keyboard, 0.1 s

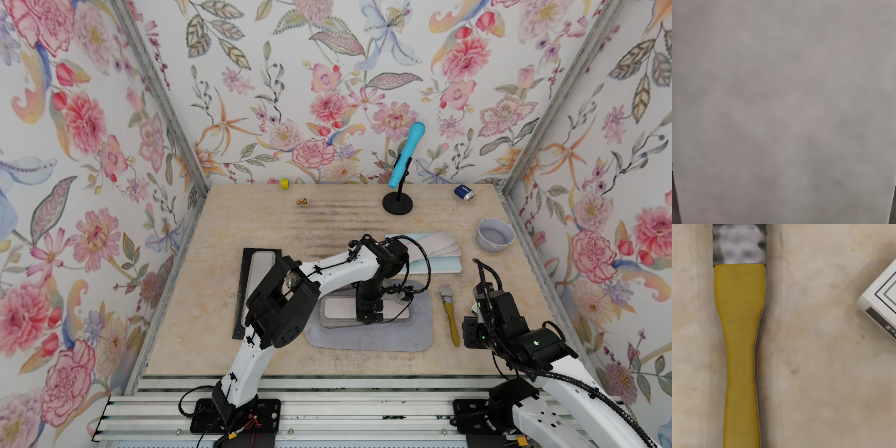R 340 781 307, 2 85 52, 100 0 -4, 40. L 79 822 384, -1 100 0, 0 0 -100, 91. Camera 863, 0 77 64, 100 1 0

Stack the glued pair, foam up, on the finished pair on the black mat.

R> x1
